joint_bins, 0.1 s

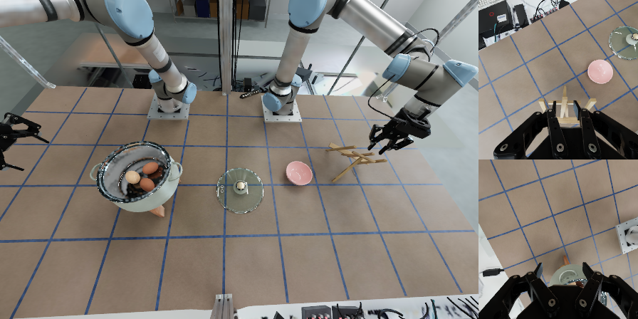R joints 61 -69 59 -75 -91 -279, 602 -550 362, -10 3 -99, -94 33 10, 88. L joints -43 -92 -99 -74 75 76, 503 619 266, 23 -13 -96, -49 -87 0, 42. Camera 870 11 807, -50 6 -86, 3 100 6

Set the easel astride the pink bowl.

128 128 128 128 128 128 255 128 127 126 130 128 128 121
